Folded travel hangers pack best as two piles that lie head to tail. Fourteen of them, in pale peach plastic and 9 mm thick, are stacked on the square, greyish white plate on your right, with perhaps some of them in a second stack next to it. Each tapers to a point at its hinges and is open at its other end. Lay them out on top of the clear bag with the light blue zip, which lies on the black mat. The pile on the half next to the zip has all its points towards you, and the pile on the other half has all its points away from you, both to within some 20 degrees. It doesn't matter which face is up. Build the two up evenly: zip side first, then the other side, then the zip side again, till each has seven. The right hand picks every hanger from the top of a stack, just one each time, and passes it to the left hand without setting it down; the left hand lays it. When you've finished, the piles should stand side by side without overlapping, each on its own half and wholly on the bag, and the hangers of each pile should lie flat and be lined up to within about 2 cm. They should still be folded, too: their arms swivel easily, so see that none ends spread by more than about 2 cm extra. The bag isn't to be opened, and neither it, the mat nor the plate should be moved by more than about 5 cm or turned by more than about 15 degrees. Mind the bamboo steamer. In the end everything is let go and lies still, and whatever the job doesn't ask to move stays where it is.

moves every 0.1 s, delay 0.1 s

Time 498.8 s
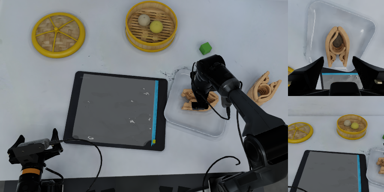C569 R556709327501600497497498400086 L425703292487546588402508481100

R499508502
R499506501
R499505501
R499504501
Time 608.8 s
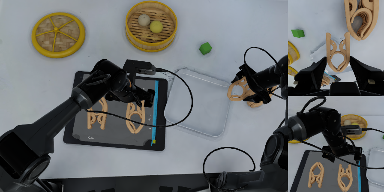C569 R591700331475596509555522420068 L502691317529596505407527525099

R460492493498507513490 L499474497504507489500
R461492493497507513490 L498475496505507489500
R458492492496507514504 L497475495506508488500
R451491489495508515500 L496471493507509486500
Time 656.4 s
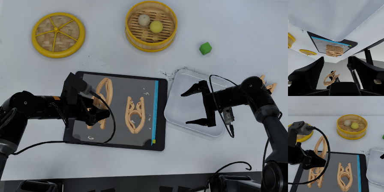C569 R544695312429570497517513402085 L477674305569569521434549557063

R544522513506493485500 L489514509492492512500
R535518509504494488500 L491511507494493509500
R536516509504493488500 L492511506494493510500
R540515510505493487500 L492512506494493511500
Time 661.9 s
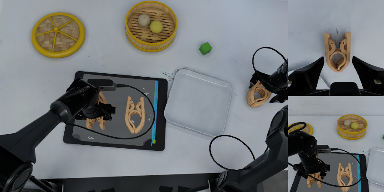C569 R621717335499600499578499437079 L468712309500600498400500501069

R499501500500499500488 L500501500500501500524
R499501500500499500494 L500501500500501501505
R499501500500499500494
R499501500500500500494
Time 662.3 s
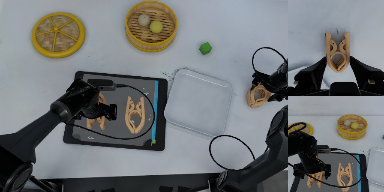C569 R621717335500600499578499438068 L468712309500600499400500501099

R499501500500500500504
R495494499501498501500 L501493499500500498500
R491488499502497502500 L501485499500500497500
R479478498504494505500 L503476497500500494500
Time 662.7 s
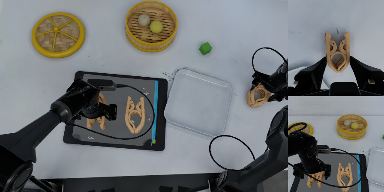C569 R621717335500600499579499439068 L468712309500600499400500501099

R469468498506494507500 L506467496500500491500
R459467497507493510500 L512467493500500489500
R455470496507493512500 L516470491499501487500
R457475495506494512500 L516475491499501488500
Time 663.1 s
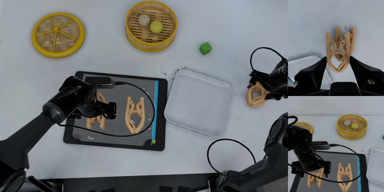C569 R613709335494600505583508445068 L470705307508600499400508501099

R456478495505494513500 L518477490499501487500
R455478495506494514500 L519478489499502486500
R452478494506493514500 L520477488498502485500
R465483496505495511500 L515482491499501489500
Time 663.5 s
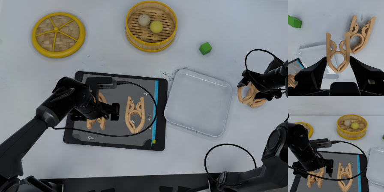C569 R600703333481598510585521452068 L475700304521598497402521503099

R464483496505495511500 L515483491498501488500
R461482495505495512500 L516482490499501487500
R454480493506494514500 L519479488498502485500
R463482494505495512500 L514483490498502488500
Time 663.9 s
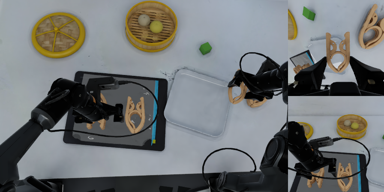C569 R590700331470595514585533458068 L480695302532594495406533504099

R463482494505495512500 L514484489498502488500
R460481493506494513500 L515482488498502486500
R453479491507493514500 L517480487498502484500
R462481493505495512500 L514483489499501487500
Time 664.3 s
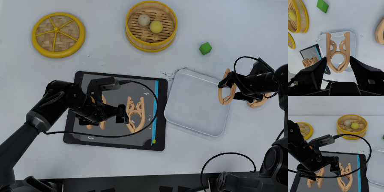C569 R579696329459590517582544464068 L485691299545589493411545504099

R463480492505495512500 L514482490499501487500
R461479491506495513500 L515480491499501486500
R455477489507493514500 L517477491500501484500
R464480491506494512500 L513481492500501487500
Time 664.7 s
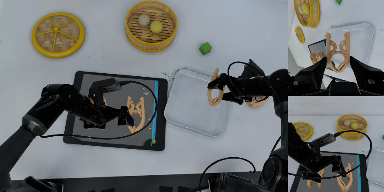C569 R567692327448583520578555471068 L490687296556582491418557505099

R464479490506495512500 L512480493501501487500
R461478488507494513500 L513478495501500485500
R456476486508494514500 L515475495501500483500
R466479491507495511500 L512479496501500486500
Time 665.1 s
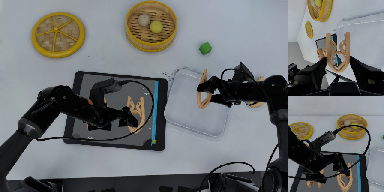C569 R556687323438576521573565479068 L494682294567574490426567505099

R467477490507495512500 L512478497502500486500
R465476489507495513500 L512475497503499485500
R460473486508494514500 L513472496504499483500
R469477490507496511500 L510476497503499486500
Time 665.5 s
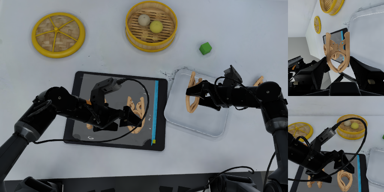C569 R545683318428567520565575487068 L497676293576564491436577506099

R471475489507496512500 L509475497504499486500
R469474486508496513500 L509472497504499485500
R464470482509494515500 L510468497505499483500
R472475486507496512500 L507474498504499486500
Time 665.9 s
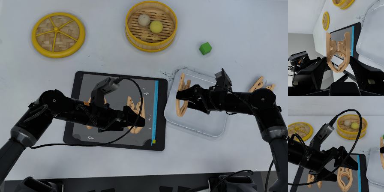C569 R536677313420557520557582495068 L501670292585553493448585508099

R467469480508494514500 L506467496505498484500
R461462473509492518500 L506458493507498480500
R457453464510490521500 L504449490509498476500
R458449460510490523500 L501445489510497475500
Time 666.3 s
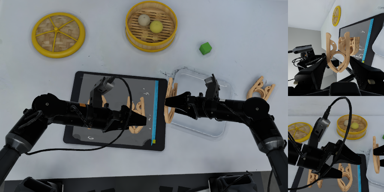C569 R525670306412543517545589505068 L503660291592538497463592512099

R465447458510489523500 L497447488509497476500
R470447457509489523500 L494450487509498477500
R479452462507490520500 L494459489507499482500
R486458468506492516500 L495468490506500486500
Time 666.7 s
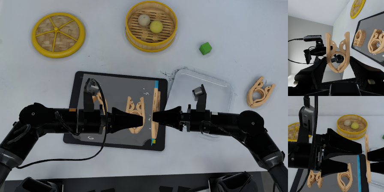C569 R513656292403521509523596517068 L502646288599515504484597520099

R491465475504493513500 L497476491505500490500
R494472481503495511500 L497481492504500492500
R496475484503495510500 L500486495503500494500
R497477486503496509500 L502490499502500496500
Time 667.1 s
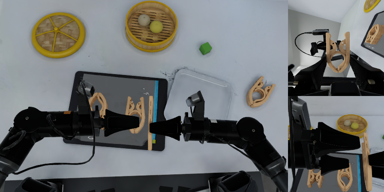C569 R510648284401510502510597522068 L502640286600506505493597524099

R498479487503496507500 L504493500501500497500
R499481487502497507500 L505494500
R499482489502497506500 L505494501
R499481490502497507500 L505494502
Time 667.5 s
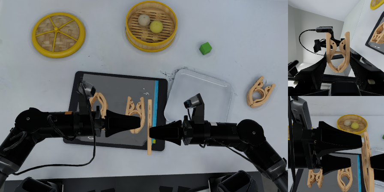C569 R509645281400506499505597523068 L503639286600505505494597524099

R499482490502497506500 L505494502
R500482490502497506500 L504493502
R500484492502498505500 L503492502
R501485495502499505500 L502491501
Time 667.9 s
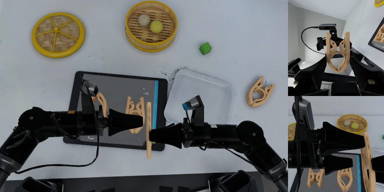C569 R509644279400503497502597524068 L504640287600506505493597524099

R501486496502499505500 L501491500
R501487497501499504500 L501491500
R501488496501499504500 L501491500
R501488496501499504500 L501493500
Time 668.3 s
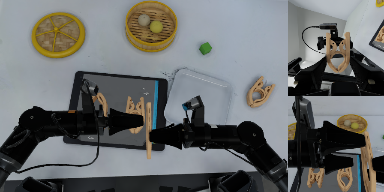C569 R509643279400502497501597524068 L504639287600505506494597524099

R501489497501499503500 L500495500
R500492497 L500498500
R500495498
R500497498
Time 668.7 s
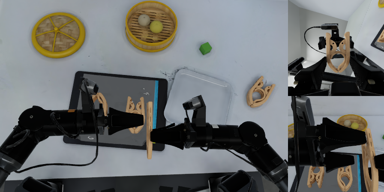C569 R509641279400500497499597525068 L504638287600503506495597525099

R500498498
hold
hold
hold
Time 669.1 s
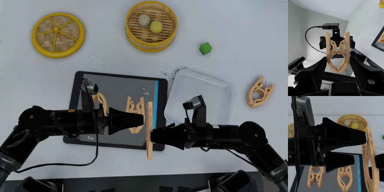C569 R509640278400499497499597525068 L504638287600503506496597525099

hold
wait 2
L507500501500501500495
L514499502500500500495
L517499503
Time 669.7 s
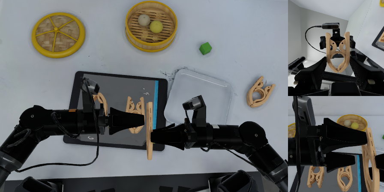C569 R509640278400499497498597525068 L505638287600503504496597525096

L515499504
L511500504
L507500504501499500500
L504500503
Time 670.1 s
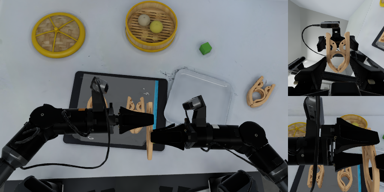C569 R509640278400499497498597525068 L510638288600503504496597525095

L502499502
L501499501501499501462
L501499502501499501462
L501500502500499501477
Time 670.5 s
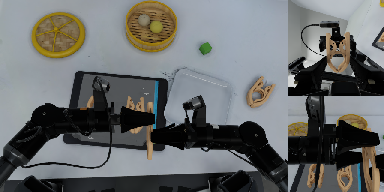C569 R509640278400499497498597525068 L511637288600503504496596526072

L501501501500499500495
L500501501500499500495
L500501501500499500495
R500502500500500500518 L500501500500500500505
R500502500500500500518
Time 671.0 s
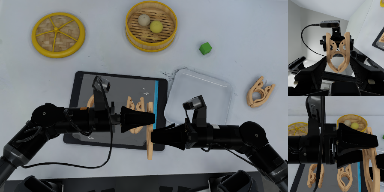C569 R509639278400499497498597525071 L511637288600503504496596526062

R504502501500500500511 L496500500
R508502501 L492500498
R518511508498504496500 L487502499499500502500
R525521514496508492500 L484505499499501505500
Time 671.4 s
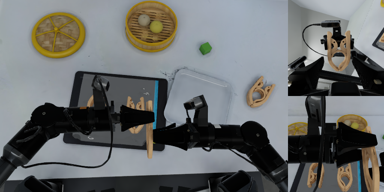C569 R511639278400499497498597525085 L510638289600504506495596526062

R520521512496508492500 L487505497499501504500
R516525516495508491500 L489507498499502506500
R515529521494509490500 L490507500499501507500
R516533527493510488500 L489509501499501508500
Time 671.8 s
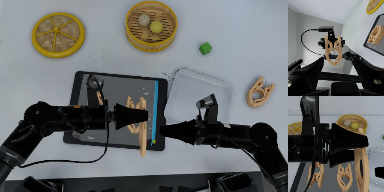C569 R517645283400507506508597522085 L506640290599509506489596524062

R517535529493510487500 L490511504499501509500
R518535530493509487500 L491512505499501510500
R519535531492509487500 L492514506498501511500
R514526523494507491500 L494512505498501508500
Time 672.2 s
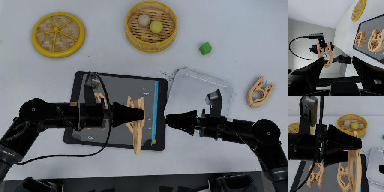C569 R522655292403521516523596515085 L504644292598519507480595524062

R516524523494507491500 L495514506498501509500
R520525526494508490500 L495516508497500511500
R525529530493509488500 L494518510497500513500
R520522523494507490500 L494515508497500510500
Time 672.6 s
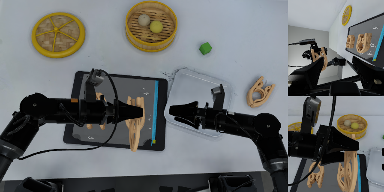C569 R528663299408532521534594507085 L502648295595530506470593522062

R523522522494506490500 L494516508498500511500
R527523523494507489500 L495518509497500512500
R531526526493508488500 L494521512497499515500
R524520519494506491500 L495517509497500511500
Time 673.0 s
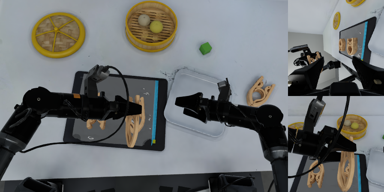C569 R535670307414544525545589499085 L501654298591541506458589520062

R526519518494506491500 L496517508497500512500
R531520519493507489500 L497519509497500513500
R537523521492508488500 L496522511497499516500
R529518516493506490500 L496518508497499512500
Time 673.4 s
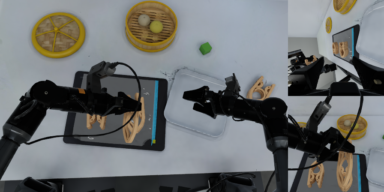C569 R543676313421554528554584490085 L500659301584553505446583518062

R530518515493506490500 L496518509497499512500
R534518515492506489500 L497519510498499513500
R540521517491507488500 L498522512497499516500
R531517513493506491500 L497517509498499513500
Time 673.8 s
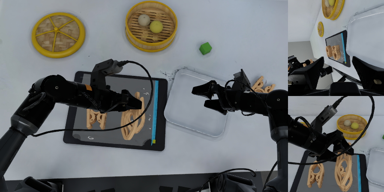C569 R553681318429565528562576481085 L500666304576565504435575516062

R532516511493506491500 L497518510498498513500
R536516512493506489500 L498520510498498514500
R543518514492507487500 L498523512498497516500
R534515511493505490500 L497518509498498512500
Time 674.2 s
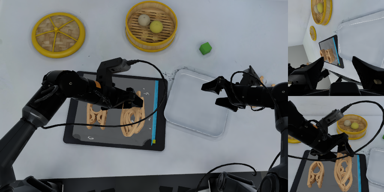C569 R563686322438574526569567473085 L500672308566575503425565514062

R535515510493506490500 L497518509499497513500
R539515511492506489500 L499519510499497514500
R545517512491507487500 L499522512498497516500
R535514509493505490500 L498518509498497513500
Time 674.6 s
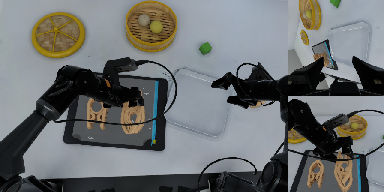C569 R574690326449583523575556465085 L500678311554584504416553511062

R535515507493505490500 L497518508499497513500
R539516508492506489500 L498519508499497514500
R545517510491507487500 L499521510499497515500
R536514507493506490500 L498517508499497512500
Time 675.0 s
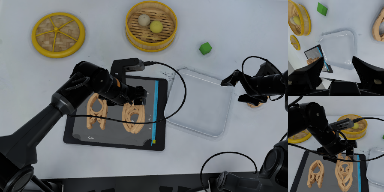C569 R584694329459589518579545457085 L501685314542591503409541509062

R537514507494505490500 L497517507500497512500
R540516508493506489500 L498518508500496513500
R546518509492507487500 L499520508500496515500
R537514506494506489500 L497516507500496512500
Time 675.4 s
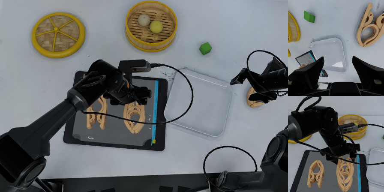C569 R595699331470594512581533451085 L502691316529595503405529507062

R538515505494506489500 L497515506500497511500
R541516507494506488500 L497515506500496511500
R545518508494506486500 L498517506500496512500
R538515506495506488500 L497514505500497510500
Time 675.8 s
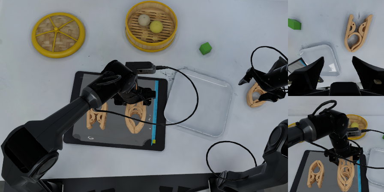C569 R605703333481598505582519446085 L503697317518598503402518505062

R534513505496505489500 L496513505500497509500
R531512505497505490500 L496511504500497508500
R529512505498505490500 L496510504500497507500
R526511505498504491500 L495508503500498507500
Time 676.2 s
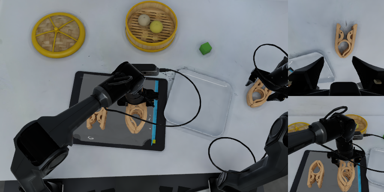C569 R614708334491600500581508442085 L504702318510599503401510503062

R523509504499504493500 L495506503500498506500
R519507504499503494500 L495504503500498505500
R514507504500503495500 L495505503500498504500
R511508504501502496500 L495506502499498504500
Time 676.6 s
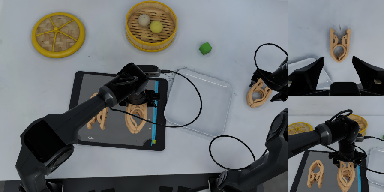C569 R619710334496600497580501440085 L504704319506600502400506503062

R509510503502502497500 L495508502499498504500
R507512503 L495508501499498504500
R506511501 L495506502499498503500
R506508501 L495502502499498503500
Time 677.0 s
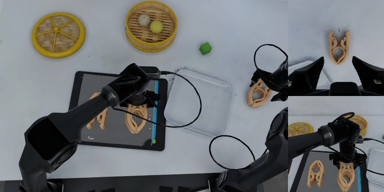C569 R620712335498600498579501439085 L504707319504600501400504502062

R506506501 L495500502
R506505501 L495499502
R506505501 L494499502
R506504501 L495499502
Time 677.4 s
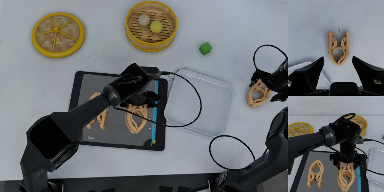C569 R620713335498600498579501439085 L504708319503600500400503502062

R505504500 L495499502
R504502500 L496499502
R502501500 L497499502
L498499501
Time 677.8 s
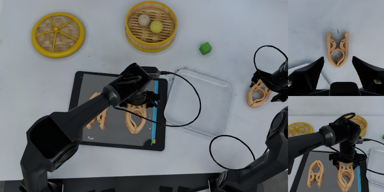C569 R621714335499600499579500438085 L503708319502600500400502501062

hold
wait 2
R499506500 L500504500
R499512500 L500508500499501501500
R499514500 L500510500
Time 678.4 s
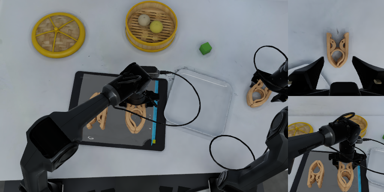C569 R621715335499600499579500438085 L503708319501600500400501501062

R499513500 L499512499498501502500
R499509500 L500510499
R499506501 L500508499
R499503501 L500506499
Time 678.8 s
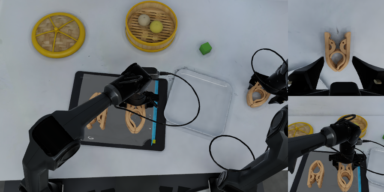C569 R621719335499600499578500438085 L503710319500600498400500501062

R499502501 L500505500
R498501500500500500476 L500504500500501500538
R498501500499500500476 L500504500500501500538
R498500500499500500488 L500504499500501500525
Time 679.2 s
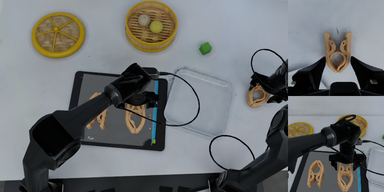C569 R621719335499600499578500438071 L503710319500600498400500501084

R498500500500500500493 L500504499500501500505
R499500500500500500493 L500504499
R499500500500500500493 L500503499
hold
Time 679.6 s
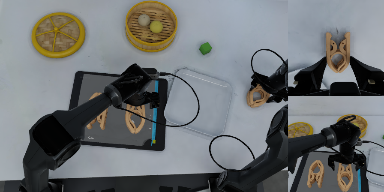C569 R621719335499600499578500437069 L503711319500600498400500501099

R496493500500502502490 L500493500501502498500
R494486499500504503490 L499486501501503496500
R484478498500508506504 L498476502503506492500
R474471497500511509500 L497469503504508489500
